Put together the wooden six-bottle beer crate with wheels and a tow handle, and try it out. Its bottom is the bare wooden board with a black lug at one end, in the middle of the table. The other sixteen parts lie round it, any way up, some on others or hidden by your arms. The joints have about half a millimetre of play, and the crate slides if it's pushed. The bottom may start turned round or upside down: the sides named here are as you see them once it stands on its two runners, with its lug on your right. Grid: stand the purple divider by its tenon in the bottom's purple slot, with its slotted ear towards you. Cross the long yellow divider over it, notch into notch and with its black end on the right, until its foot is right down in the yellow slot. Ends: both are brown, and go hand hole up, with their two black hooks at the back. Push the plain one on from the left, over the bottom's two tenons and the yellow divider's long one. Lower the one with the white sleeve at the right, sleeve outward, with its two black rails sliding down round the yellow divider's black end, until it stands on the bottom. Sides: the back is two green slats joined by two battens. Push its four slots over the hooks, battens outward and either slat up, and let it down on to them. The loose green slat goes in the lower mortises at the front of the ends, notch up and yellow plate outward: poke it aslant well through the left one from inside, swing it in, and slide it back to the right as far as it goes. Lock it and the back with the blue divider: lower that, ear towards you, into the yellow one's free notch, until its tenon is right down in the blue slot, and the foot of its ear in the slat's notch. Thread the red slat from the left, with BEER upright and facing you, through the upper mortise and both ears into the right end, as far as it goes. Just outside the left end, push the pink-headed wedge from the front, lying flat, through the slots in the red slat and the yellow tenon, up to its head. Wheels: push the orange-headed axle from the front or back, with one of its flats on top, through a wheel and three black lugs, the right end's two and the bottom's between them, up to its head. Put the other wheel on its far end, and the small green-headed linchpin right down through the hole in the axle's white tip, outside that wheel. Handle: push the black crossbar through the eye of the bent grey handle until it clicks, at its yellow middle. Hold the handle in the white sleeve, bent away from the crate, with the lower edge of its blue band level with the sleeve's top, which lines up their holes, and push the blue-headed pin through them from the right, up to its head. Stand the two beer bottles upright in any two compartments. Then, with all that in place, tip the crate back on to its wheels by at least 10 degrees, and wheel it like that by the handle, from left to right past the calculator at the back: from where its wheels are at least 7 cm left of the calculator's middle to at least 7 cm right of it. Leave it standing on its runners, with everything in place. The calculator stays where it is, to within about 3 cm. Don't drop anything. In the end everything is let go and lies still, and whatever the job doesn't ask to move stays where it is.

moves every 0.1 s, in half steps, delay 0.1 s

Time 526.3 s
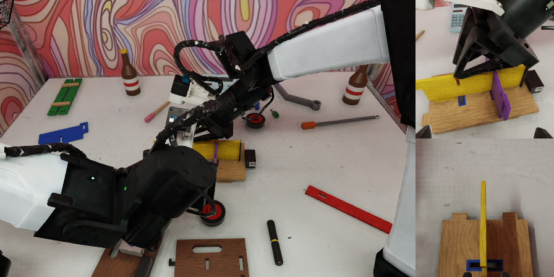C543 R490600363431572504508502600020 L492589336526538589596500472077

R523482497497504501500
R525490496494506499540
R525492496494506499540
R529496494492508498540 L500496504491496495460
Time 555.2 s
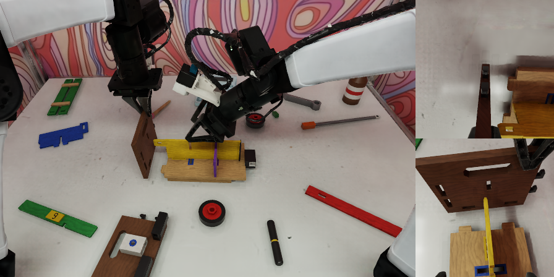C543 R490594361424564511516501599056 L464593376504600504600496497010

R501496503 L504528489492502509490
R501496503 L499524490492500509490
R501496503 L495518493495500509490
R501496503 L491512495495498509490
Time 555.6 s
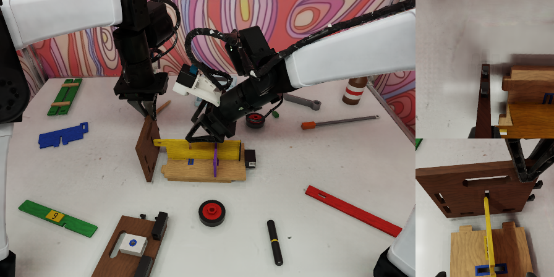C543 R490594361424564511516501599056 L466595376504600503600497495010

L491512495496498507490
L490512494496498507490
L489514491495500509490
L491514492493500508490
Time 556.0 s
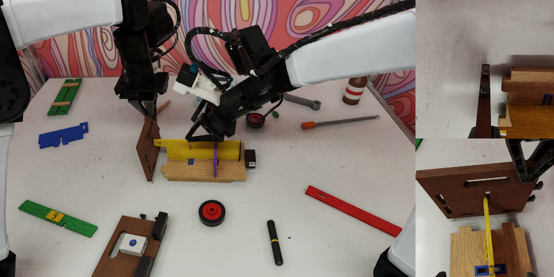C543 R490593361424564511516501599056 L466595376503600503600497495010

L492512491494500506490
L493508492495500504490
L496500495
L496500495
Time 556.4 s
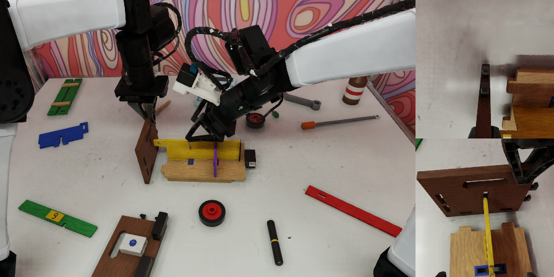C543 R490593361424564511516501599056 L465597376501600501600500495010

L498498496
hold
hold
hold
